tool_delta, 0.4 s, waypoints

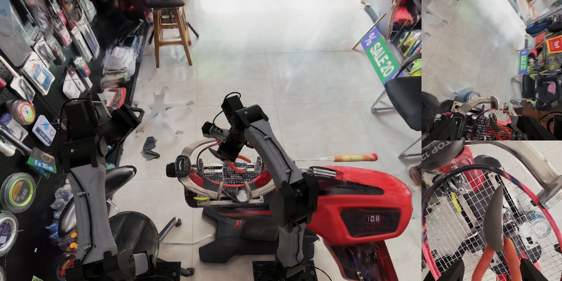R 41 767 456, -25 96 11, 45 1 89, 57. L -239 580 463, 32 51 80, 68 -71 18, 69. Camera 1902, -2 83 55, 100 2 0

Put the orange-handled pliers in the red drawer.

R517503552499497499501 L500500500500500500501
